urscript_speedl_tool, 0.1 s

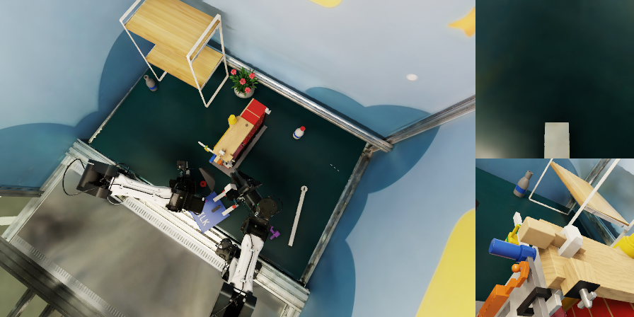R -4 808 114, -56 13 82, 66 -53 53, 19. L -222 972 122, 0 81 59, 100 2 -3, 6. Camera 1007, 1 98 21, 100 -1 0

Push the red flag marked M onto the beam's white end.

speedl(in_tool([0.000, 0.000, 0.000, 0.00, 0.00, 0.00]), a=5) # right
rq_move(203) # right
speedl(in_tool([0.068, 0.030, -0.027, -0.19, -0.63, -0.45]), a=5) # left
rq_move(255) # left
